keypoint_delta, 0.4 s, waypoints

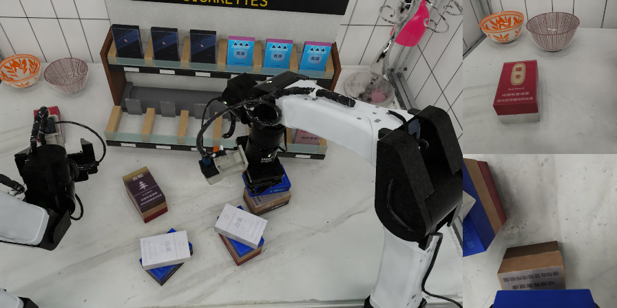R 75 648 412, -8 100 -2, -28 0 96, 50. L -332 640 479, -32 29 90, 95 10 31, 92. Camera 742, 4 80 59, 100 -5 0

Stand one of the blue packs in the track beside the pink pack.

R532447528376473544438470525 L500500500
